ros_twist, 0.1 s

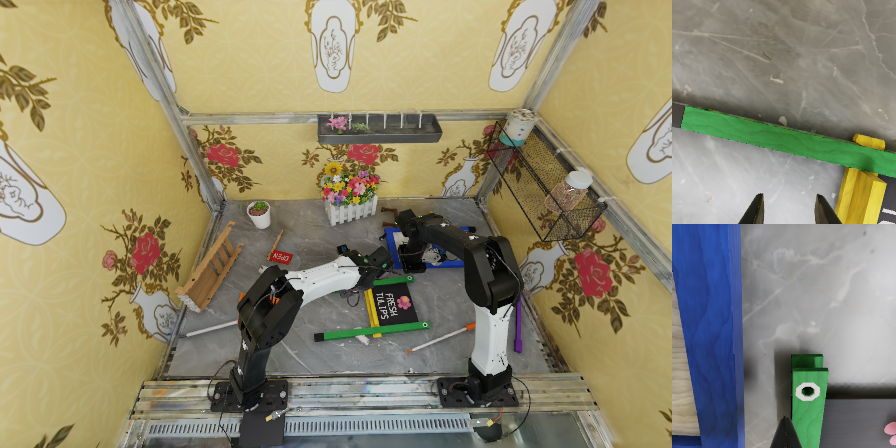R 362 -176 46, -1 2 -100, -99 -10 1, 0. L 293 26 85, 40 13 -91, 33 -94 2, 31. Camera -140 64 889, 65 0 -76, -1 -100 -1

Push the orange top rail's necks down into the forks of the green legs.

right_twist: {linear: {x: 0.000, y: 0.000, z: 0.000}, angular: {x: 0.00, y: 0.00, z: 0.00}}
right_gripper: {position: 0.000}
left_twist: {linear: {x: 0.071, y: 0.217, z: -0.010}, angular: {x: -0.23, y: 0.33, z: 0.59}}
left_gripper: {position: 0.031}
